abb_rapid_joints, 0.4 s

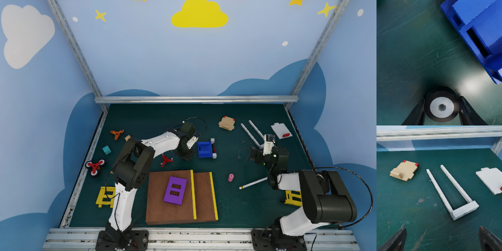R joints -1 90 22 41 -2 0, 384 -312 78, 90 0 -45, -1 -100 -1, 92. L joints -33 121 85 -38 1 3, 381 58 14, 21 -15 -97, -59 -81 0, 41. Camera -126 36 892, 63 1 -78, 0 -100 -1
T_ROB_R: MoveAbsJ [-0.6,89.5,22.2,40.8,-1.8,0.5], vmax, fine, tool0;
T_ROB_R: g_MoveTo 92.3;
T_ROB_L: MoveAbsJ [-33.1,121.4,84.9,-38.3,1.0,3.3], vmax, fine, tool0;
T_ROB_L: g_MoveTo 40.9;

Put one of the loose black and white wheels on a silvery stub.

T_ROB_R: g_MoveTo 92.4;
T_ROB_L: MoveAbsJ [-33.1,119.1,87.7,-43.3,1.0,3.3], vmax, fine, tool0;
T_ROB_L: g_MoveTo 0.0;
